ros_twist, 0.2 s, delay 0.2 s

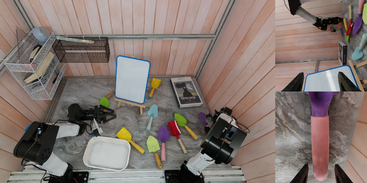R 206 -520 23, -2 -20 -98, 0 -98 20, 42. L 268 69 210, -1 -100 5, 12 -5 -99, 59. Camera -120 -52 876, 63 -2 -77, -2 -100 0

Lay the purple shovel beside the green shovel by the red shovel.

right_twist: {linear: {x: 0.004, y: 0.040, z: 0.152}, angular: {x: -0.01, y: -0.01, z: 0.00}}
right_gripper: {position: 0.043}
left_twist: {linear: {x: 0.000, y: 0.000, z: 0.000}, angular: {x: 0.00, y: 0.00, z: 0.00}}
left_gripper: {position: 0.060}
